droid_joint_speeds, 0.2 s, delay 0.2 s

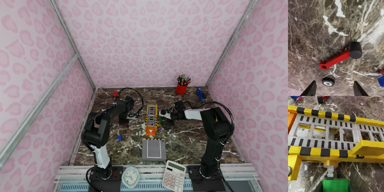R joints 16 112 58 -12 -45 -57, 342 -73 31, 8 77 -63, 99 -11 -1, 38. L joints -19 105 74 -58 -15 56, 328 235 62, 8 25 -97, -96 -24 -15, 54. Camera -122 59 876, 65 1 -76, -1 -100 -2

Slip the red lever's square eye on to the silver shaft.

[0.00, 0.00, 0.00, 0.00, 0.00, 0.00, 0.72, -0.05, -0.01, -0.09, 0.11, -0.14, 0.66, 0.40]
